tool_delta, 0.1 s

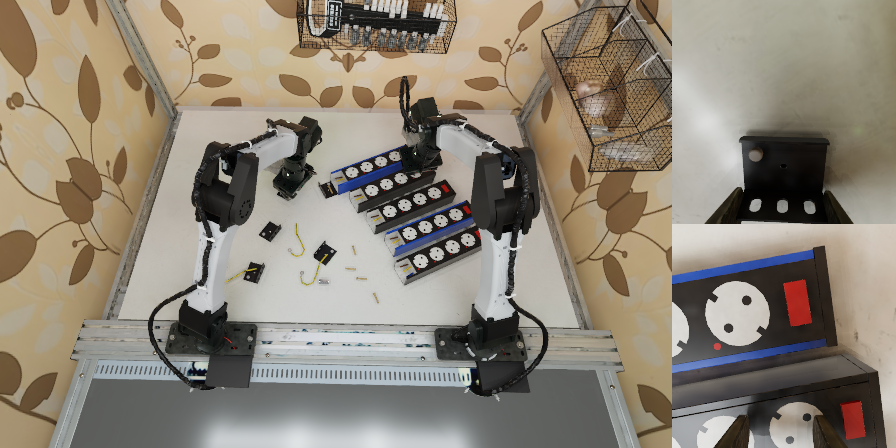R 214 825 650, -8 95 29, 97 0 25, 40. L -126 863 603, -14 99 9, 53 0 85, 50. Camera 884, 0 87 50, 100 0 0

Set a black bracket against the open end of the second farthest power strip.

R497500504500498500499 L501501469499500506489
